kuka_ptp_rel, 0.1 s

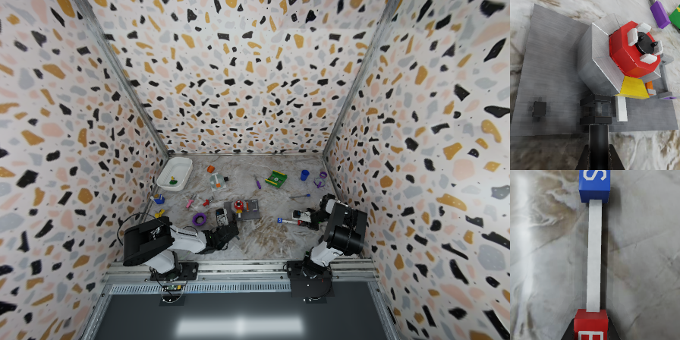R joints -24 92 40 -46 -30 -110, 217 -311 18, 11 49 -86, 99 -12 6, 22. L joints -66 92 25 18 -34 -71, 216 51 30, 74 -28 -61, 8 -86 50, 14. Camera -138 -48 898, 64 -2 -77, -1 -100 1

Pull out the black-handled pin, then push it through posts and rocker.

R: PTP_REL {A1 0.01, A2 -1.27, A3 1.09, A4 -2.71, A5 0.00, A6 0.02}
R: GRIP(0.0)
L: PTP_REL {A1 -0.56, A2 -0.09, A3 0.01, A4 -0.39, A5 -0.36, A6 -0.49}
L: GRIP(0.0)
